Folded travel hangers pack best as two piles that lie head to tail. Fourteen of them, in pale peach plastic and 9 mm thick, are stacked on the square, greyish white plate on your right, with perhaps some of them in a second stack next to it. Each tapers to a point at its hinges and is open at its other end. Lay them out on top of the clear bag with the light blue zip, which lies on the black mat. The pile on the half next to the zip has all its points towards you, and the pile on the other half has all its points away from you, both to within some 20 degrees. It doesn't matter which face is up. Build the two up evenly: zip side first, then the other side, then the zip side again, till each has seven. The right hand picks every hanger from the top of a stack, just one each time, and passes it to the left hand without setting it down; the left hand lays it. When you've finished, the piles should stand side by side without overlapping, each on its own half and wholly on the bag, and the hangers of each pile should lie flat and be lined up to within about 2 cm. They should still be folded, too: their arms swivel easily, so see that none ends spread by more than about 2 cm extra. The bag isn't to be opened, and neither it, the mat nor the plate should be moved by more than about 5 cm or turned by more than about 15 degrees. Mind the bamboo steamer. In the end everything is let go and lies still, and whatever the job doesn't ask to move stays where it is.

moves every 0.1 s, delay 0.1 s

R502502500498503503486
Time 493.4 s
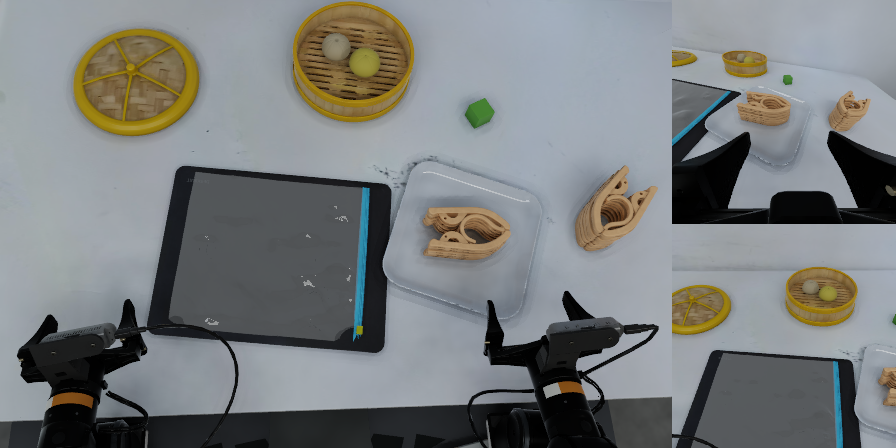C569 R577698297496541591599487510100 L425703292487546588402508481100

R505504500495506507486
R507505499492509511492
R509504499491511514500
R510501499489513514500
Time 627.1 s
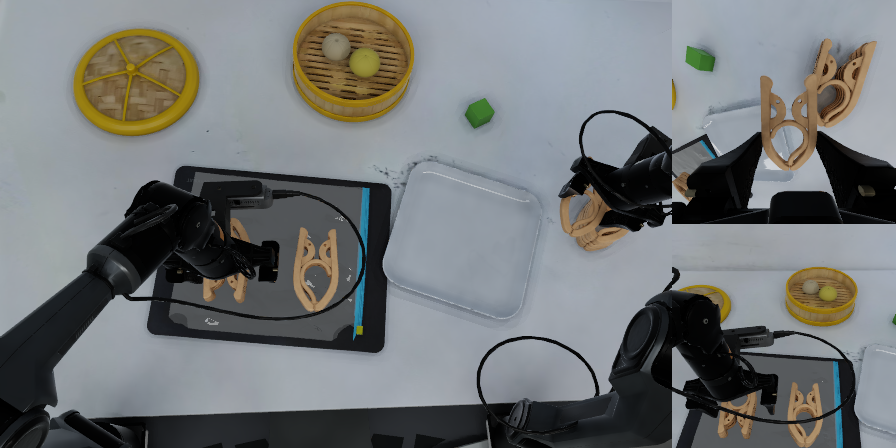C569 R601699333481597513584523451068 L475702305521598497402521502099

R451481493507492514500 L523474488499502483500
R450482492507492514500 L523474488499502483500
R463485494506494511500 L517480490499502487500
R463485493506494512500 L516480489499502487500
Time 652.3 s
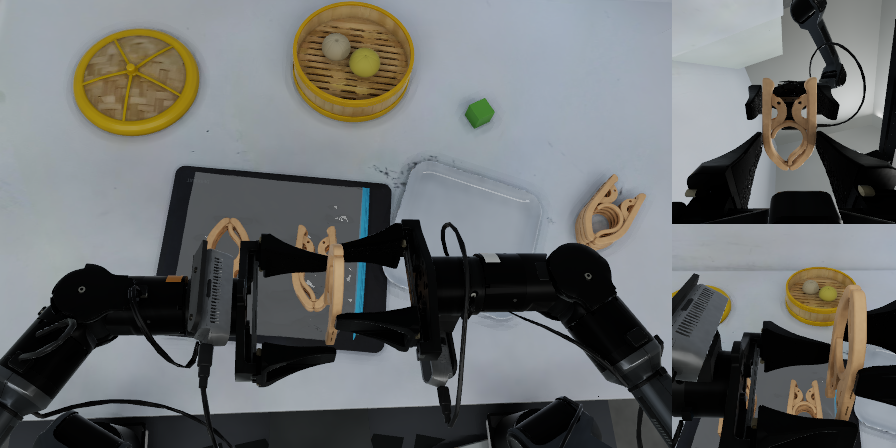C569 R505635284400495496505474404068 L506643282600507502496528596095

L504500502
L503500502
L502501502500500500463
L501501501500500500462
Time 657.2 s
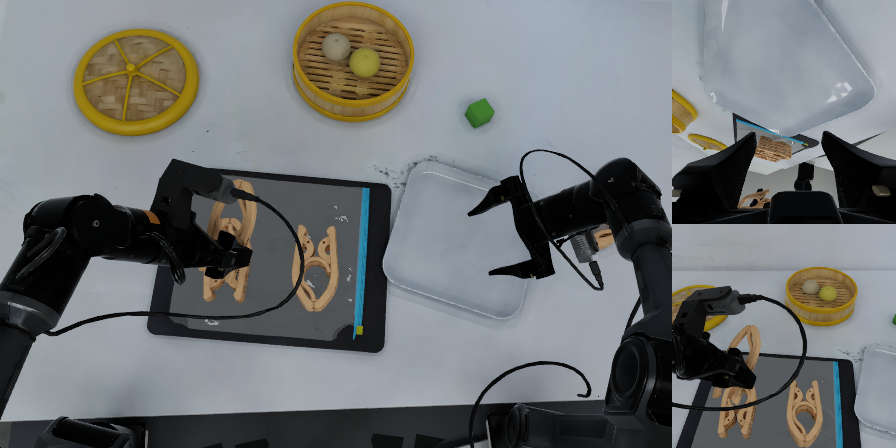C569 R565703319447585498533518407085 L473682308551584517418542540063

R548511511504491486500 L492515505493492512500
R538510506503492488500 L493512505495493510500
R539509506503492488500 L493514503495493510500
R542508507503491487500 L493516502494493511500
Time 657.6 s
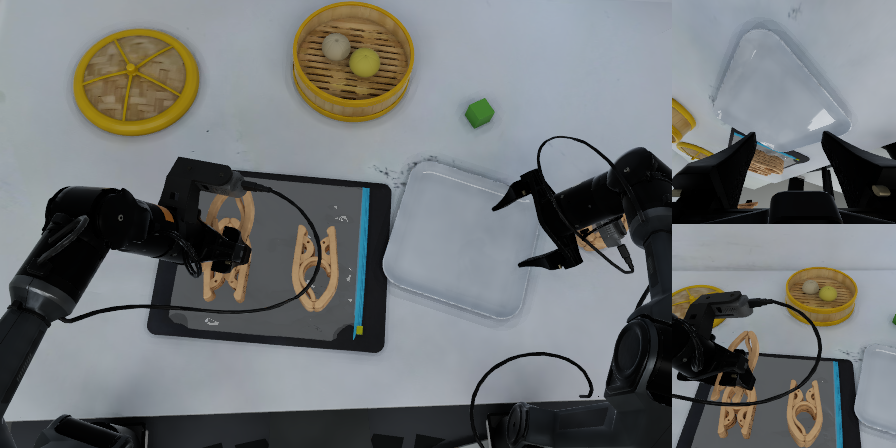C569 R576705323457590498542518411085 L472686310541590514412535531063

R550507510503490486500 L492518502493492513500
R540506507502492489500 L493514501495493510500
R540505507502492489500 L493514500495493511500
R542504507502491488500 L493516500495493512500
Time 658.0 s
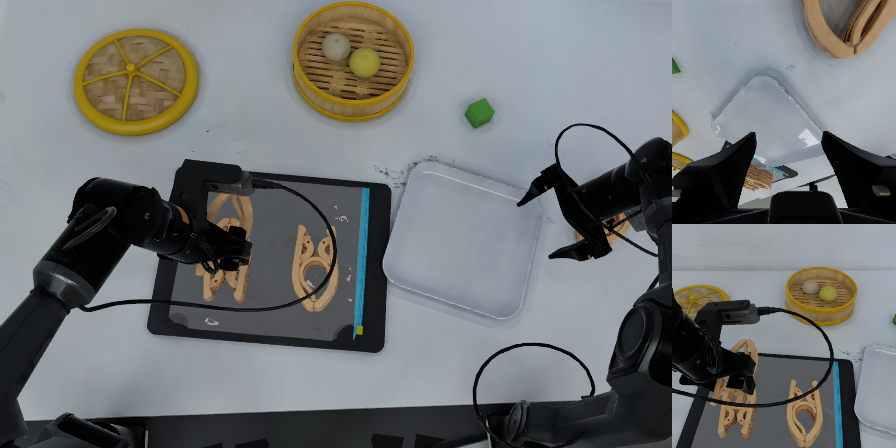C569 R588706327467594499552517416085 L471691310530595510406527522063

R549504508502489486500 L492519500494492513500
R539503505501491488500 L492514500495493510500
R540503506501491488500 L493514499496493510500
R543503507501490488500 L494515499496493511500
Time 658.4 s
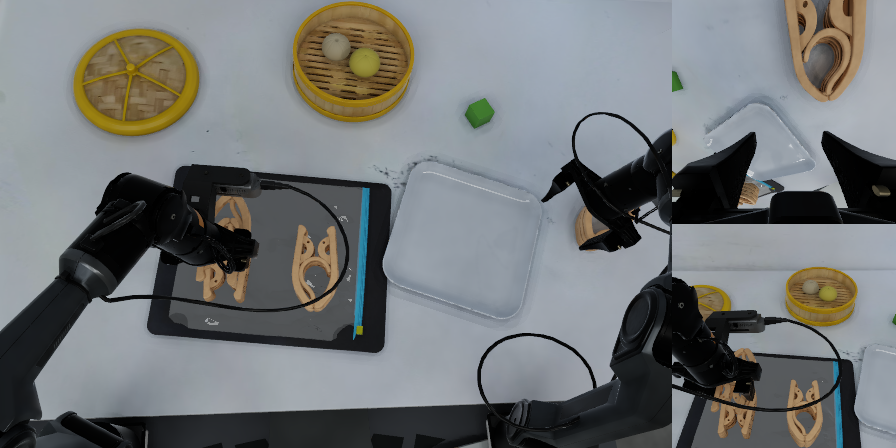C569 R599707330477597499561513422085 L470696310519598506403518514063

R548503509501489487500 L494517499496493512500
R540503506500491489500 L494513499496494510500
R536503505500491489500 L494512500497495509500
R532504505500492490500 L495511500498496508500
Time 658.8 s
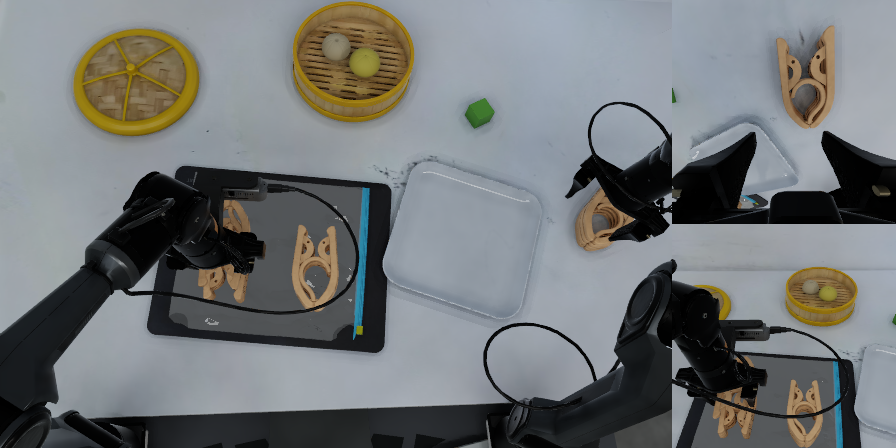C569 R610707333487599499569508428085 L469701309510600502401510506063

R531504505500492490500 L495510499498496508500
R528503505500493491500 L495509500499497507500
R525503504501494492500 L495507500499497506500
R521502504501495493500 L495505500499498505500
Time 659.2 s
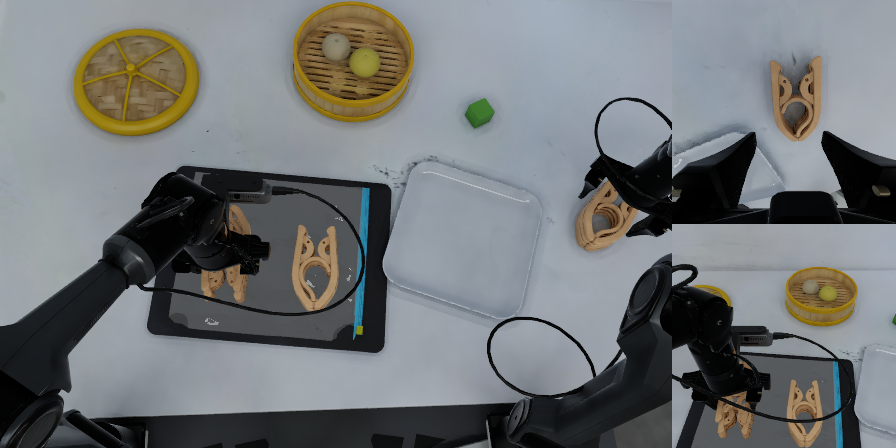C569 R616708334493600497575503434085 L470705309504600499400504502063

R517505503501497494500 L496506500500499504500
R514508503501498495500 L496507500500499503500
R512510502501499495500 L495509501
R510511501501499496500 L495511500
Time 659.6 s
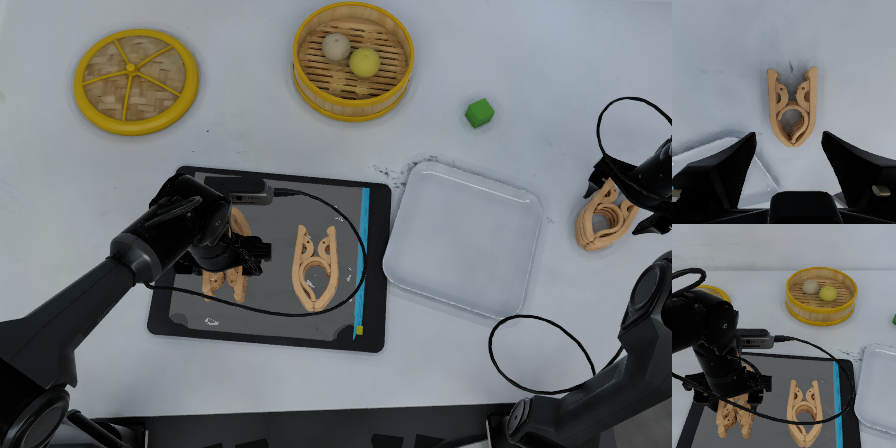C569 R619709335496600498577502436085 L470706309502600498400502501063

R509510500501499496500 L495510500
R509508500500499497500 L495507500
R509506500500499497500 L494504500
R509504499500499497500 L494503500
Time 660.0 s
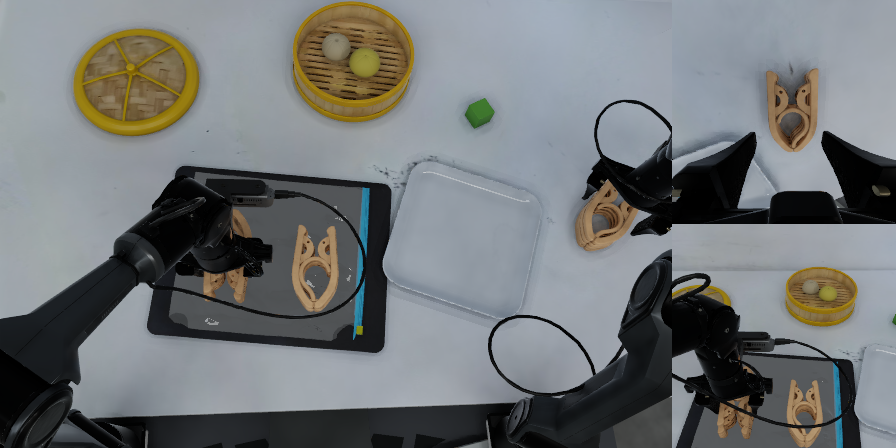C569 R619711335496600498577502436085 L470708309502600498400502501063

R509503499501499497500 L494503499
R509503500501499496500 L495503500
R507503499500500497500 L497501500
R505501500
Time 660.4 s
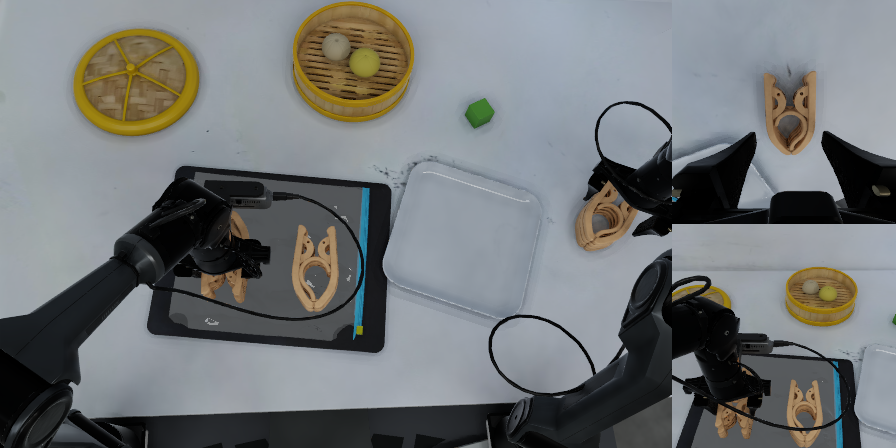C569 R620711335498600498577501437085 L469709308500600498400500501063

R502501500
hold
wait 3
R500506500500499500500 L500504500
R500512500 L500508500
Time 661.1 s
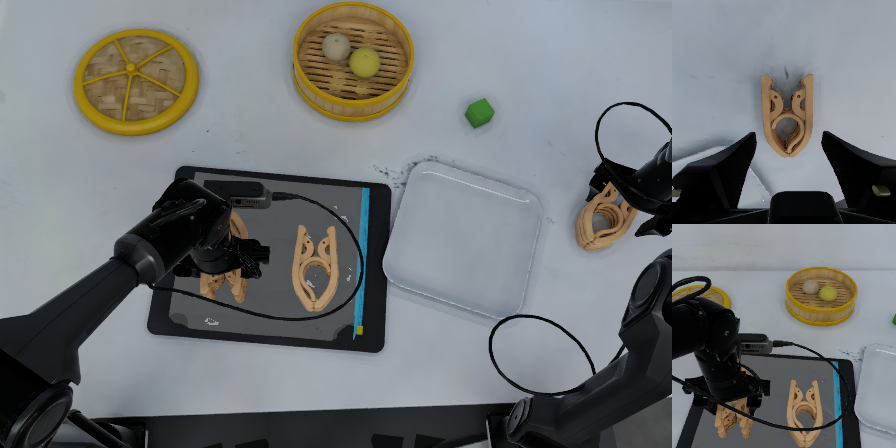C569 R621712335499600498578499437085 L468709309500600498400500501063

R499514500500498500500 L500510501
R499513500 L500510501
R499509500 L500507501
R499506500 L500505501
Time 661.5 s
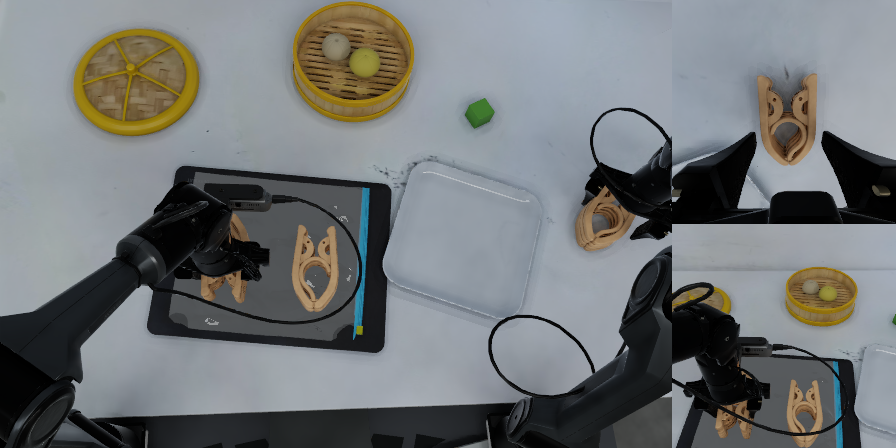C569 R621716335499600498578499437085 L468712308500600498400500501063

R499503500 L500503501
R499502500 L500503500
R499501500500498500476 L500502500500501500537
R499501500500498500476 L500502500500501500537
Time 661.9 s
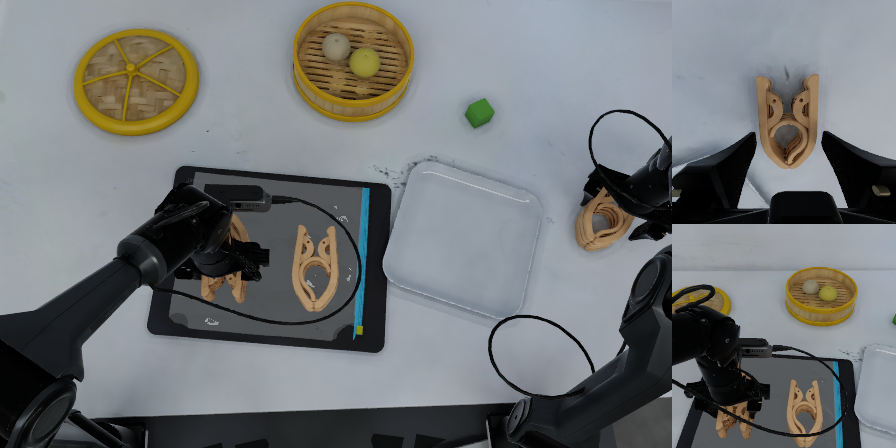C569 R621717335499600499578499437079 L468712309500600498400500501069

R499501500500499500488 L500501500500501500524
R499501500500499500494 L500501500500501501505
R499501500500499500494
R499501500500500500494
